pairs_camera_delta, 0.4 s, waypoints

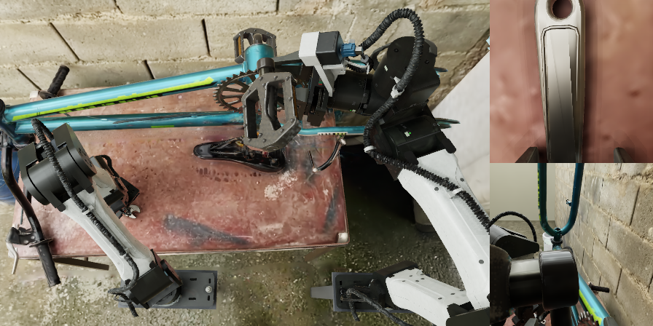R 32 -124 564, -98 -18 8, 19 -95 25, 40. L -349 110 1102, -18 19 96, 57 -78 26, 45. Camera 1090, -1 -31 -95

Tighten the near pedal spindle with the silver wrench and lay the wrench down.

R: grip=+1 | L: position x=-37 y=-18 z=-1 rotation rx=-7.8 ry=+10.4 rz=-4.3 grip=+1
